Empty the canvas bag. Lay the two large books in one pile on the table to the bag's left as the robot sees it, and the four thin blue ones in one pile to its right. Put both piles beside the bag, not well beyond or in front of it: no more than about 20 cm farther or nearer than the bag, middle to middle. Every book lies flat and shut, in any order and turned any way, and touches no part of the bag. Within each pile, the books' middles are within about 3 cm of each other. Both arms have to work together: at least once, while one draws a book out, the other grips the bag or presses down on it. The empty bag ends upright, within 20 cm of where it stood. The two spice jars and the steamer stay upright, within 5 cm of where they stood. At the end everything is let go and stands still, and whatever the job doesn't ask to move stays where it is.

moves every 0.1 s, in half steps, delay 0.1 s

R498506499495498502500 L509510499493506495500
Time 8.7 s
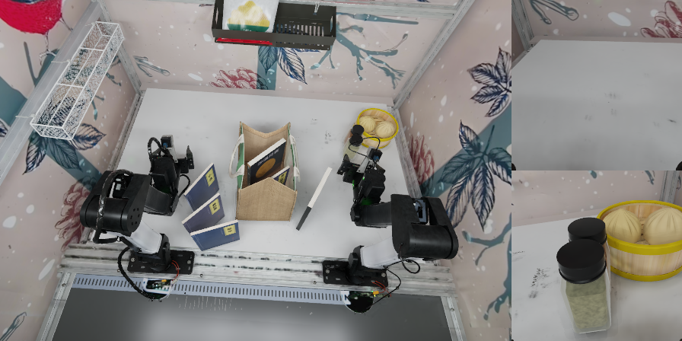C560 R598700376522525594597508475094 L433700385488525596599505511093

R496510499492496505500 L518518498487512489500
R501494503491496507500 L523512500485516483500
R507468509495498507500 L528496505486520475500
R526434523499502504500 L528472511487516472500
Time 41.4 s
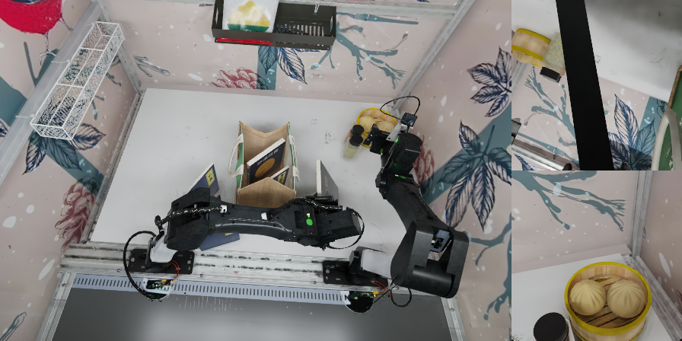C560 R614670386530525592594505468094 L556680332532554577408537512027

L508524497474514505500
L508516497481510504500
L509510499487508501500
L509504499494504500500
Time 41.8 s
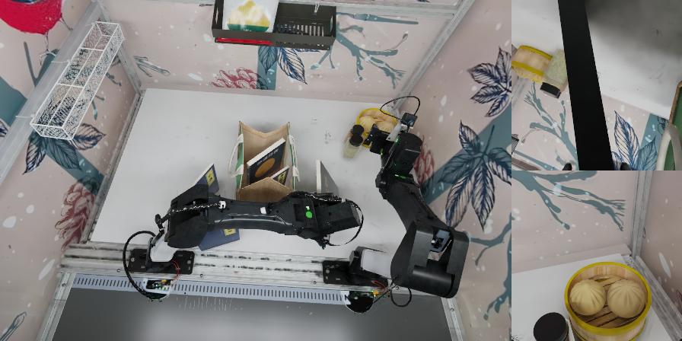C560 R614670386530525592594505468094 L557681333535560572409539512027

L506502502496502499500
L506504502498502499473
L506506502498502499473
L504506501497502501486
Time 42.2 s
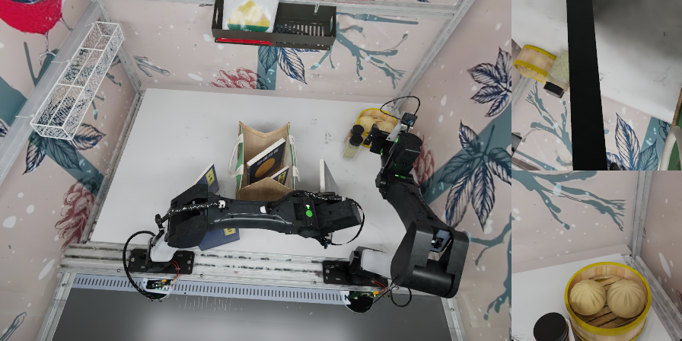C560 R614670386530525592594505468094 L559680333538559572410543511013

L494516500499502508488
L494516500499502508488
L496516500499502508488
L494516500499502508490
L494516500499502508490
L496516500499502508490
L496516500499502508490
L494516500499502508490
L494516500499502508490
L494516500499502508490
L494516500499502508490
L496516500499502508490
L494516500499502508490
L496516500499502508490
L496516500499502508490
L496516500499502508490
L500502504499498497490
L506488507501494487490
L512458513502486468490
L519428518504478450490
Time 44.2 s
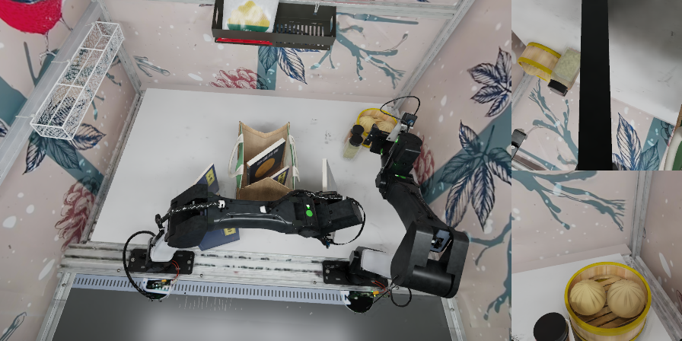C560 R614670386530525592594505468094 L559680333538559572411544511013

L519418518502476441490
L515412517500474438490
L508414514499476442490
L502412511499478446490
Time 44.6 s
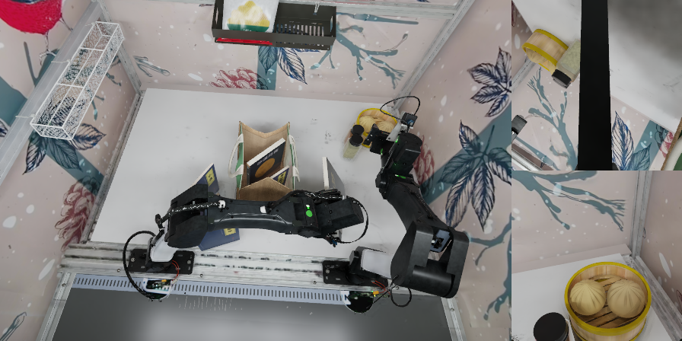C560 R614670386530525592594505468094 L561678334540555573417556503013

L498414510502484456490
L496418509504486463490
L497422507504490467490
L499428508505490470490
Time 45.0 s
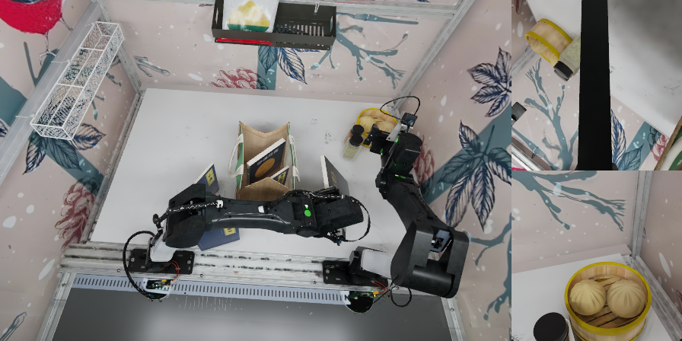C560 R614670386530525592594505468094 L560676334541553574421561500013

L499430508505490470490
L498430510505490470490
L498430510505490470490
L498430510505492472490
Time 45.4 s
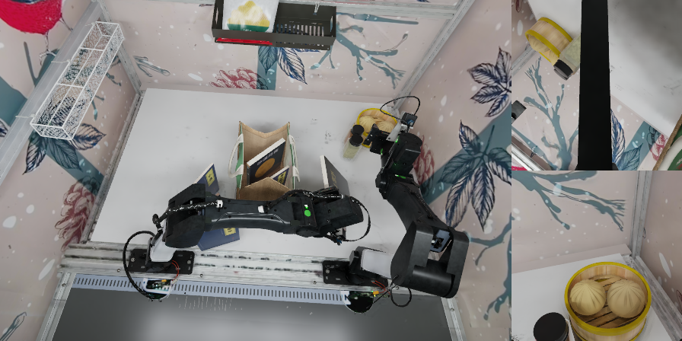C560 R614670386530525592594505468094 L560676334541553574421561499013

L501428509505492470490
L501428509505492470490
L502428507505492470490
L501428509505492470490
L501428509505492470490
L501428509505492470490
L502428507505492472490
L500500500500500500490
L500500500
hold
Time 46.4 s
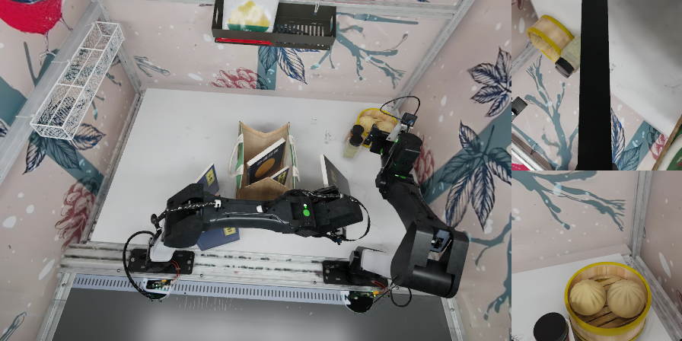C560 R614670386530525592594505468094 L559675334541553574421561499013

L504498500
L509496499
L511494500500500494490
L511494500501500492490
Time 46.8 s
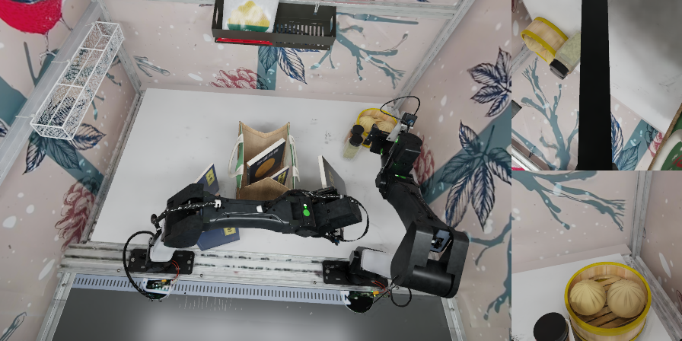C560 R614670386530525592594505468094 L559676334539554574420560499013

L511494500501500492490
L500484504503496493490
L492472510505492493490
L479438515508488486490
L467404519509484478490
L449358527508480462490
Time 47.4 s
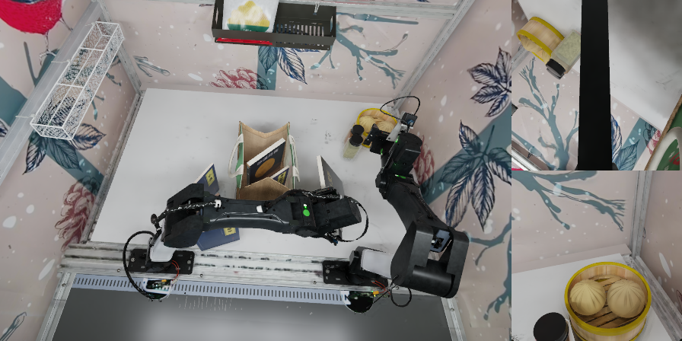C560 R614670386530525592594505468094 L557675334537555575419558499013

L434320539506478451490
L416308557501476436490
L405318568496478432490
L395344577488476420490
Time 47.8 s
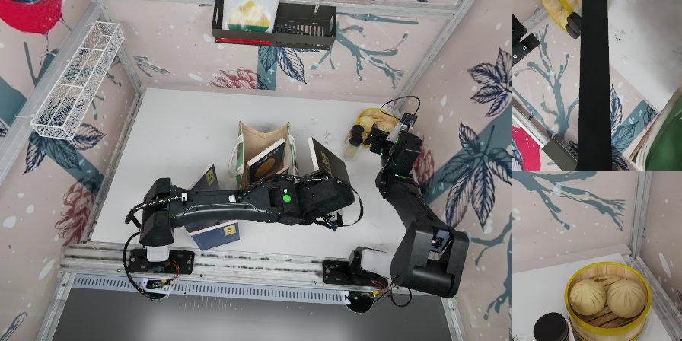C560 R614670386530525592594505468094 L544650341541545579434575492013

L399362577481478411490
L407384573474482400490
L414394572472484395490
L414414572469488392490
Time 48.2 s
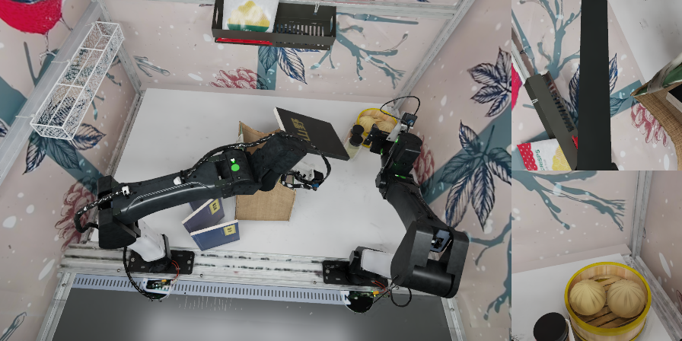C560 R614670386530525592594505468094 L523636356542538582467591475013

L416428573469490392490
L418446567470492394490
L424454563470494396490
L435464552471496399490
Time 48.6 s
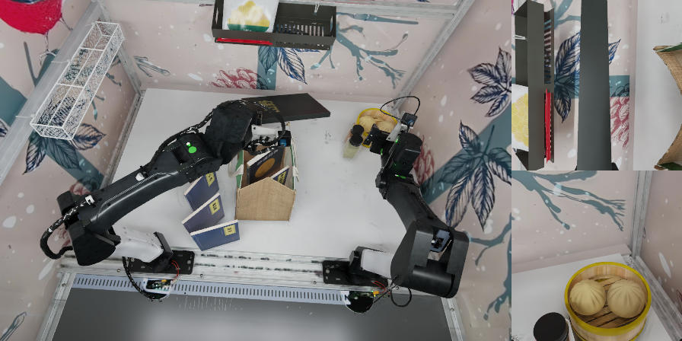C560 R614670386530525592594505468094 L502635371542536583510590457013

L444466545471498399490
L460472532470502400490
L469474524471502403490
L476474517470504405490
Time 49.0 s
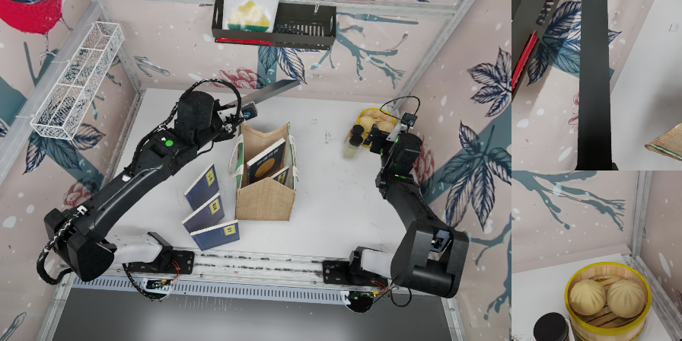C560 R614670386530525592594505468094 L487642380545537581547567443013

L480474514470504407490
L480474512469504409490
L481476510470504411490
L483478506469504413490
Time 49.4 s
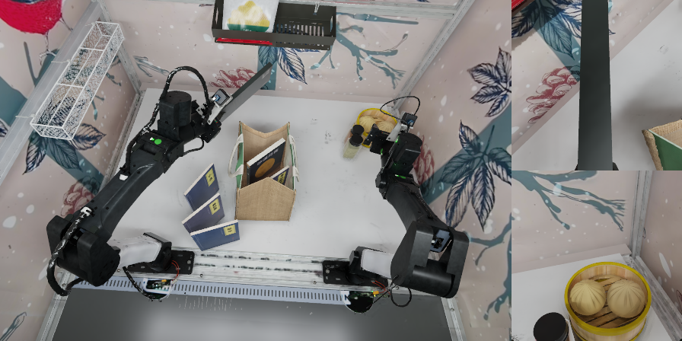C560 R614670386530525592594505468094 L478650384551539577572529437013

L483482506470504416490
L483482504470504418490
L483486504469504419490
L485490505466504421490
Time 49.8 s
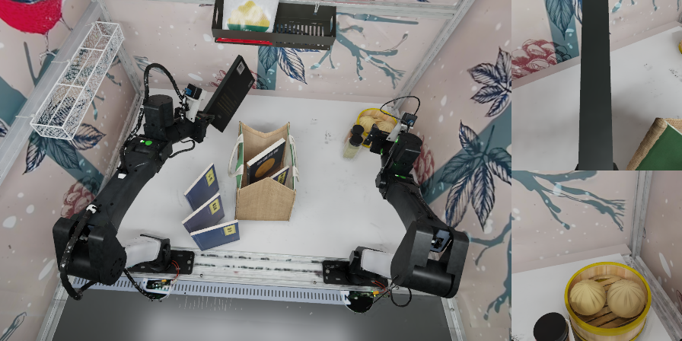C560 R614670386530525592594505468094 L469657385557538573582486444013

L485498505466504422490
L483506504462506425490
L480508501462506427490
L479508498462506427490
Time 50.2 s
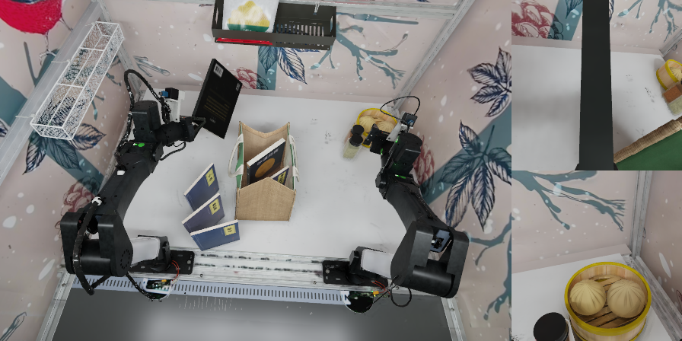C560 R614670386530525592594505468094 L462665386563537569574445462013

L480510497462506427490
L481512493459506428490
L479514492457506430490
L479516488457506430490
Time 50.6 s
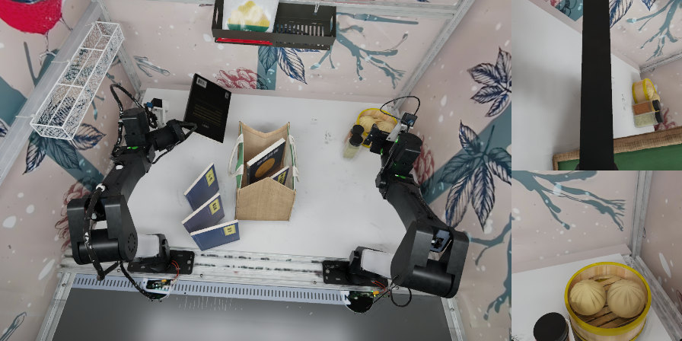C560 R614670386530525592594505468094 L455674386568534564553416489013

L478518485455506429490
L478522481453504428490
L476524478452504430490
L478524479458504437490
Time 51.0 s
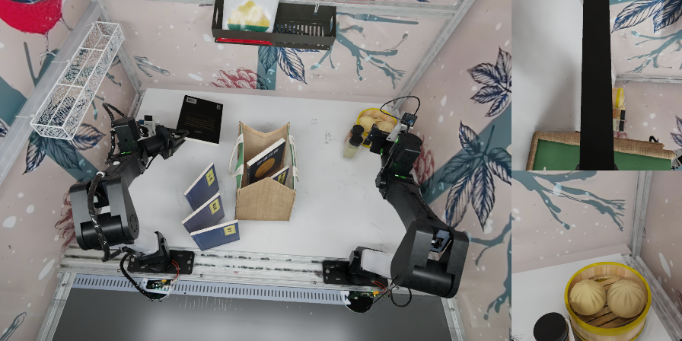C560 R614670386530525592594505468094 L447683385573531561521405523013

L480524479464504443490
L491526484481506460490
L499528487495508474490
L508520490506512485490
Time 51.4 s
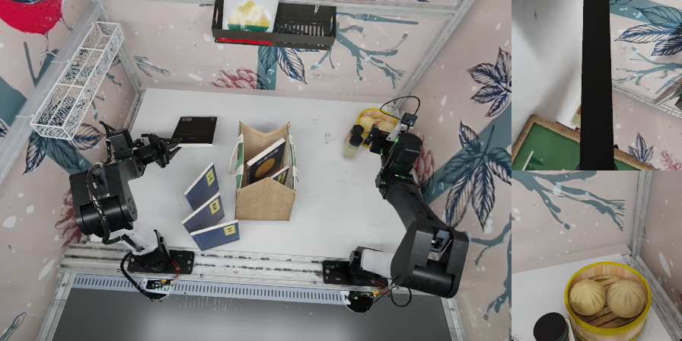C560 R614670386530525592594505468094 L442693384574529561498410544013

L510512491510514491490
L513500490512514492490
L514496486510514491490
L514492486510514491490
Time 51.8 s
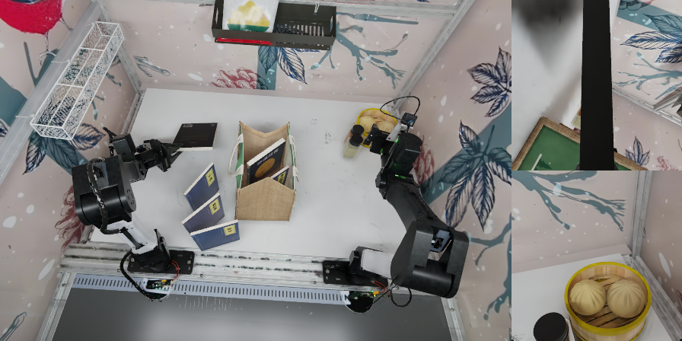C560 R614670386530525592594505468094 L442697384574529561497411546013

L514486486509514493490
L513484488511514494490
L513482488511514494490
L513482488511514494490
L513482488511514494490
L513482488511514494490
L513482488511514494490
L513482490511514494490
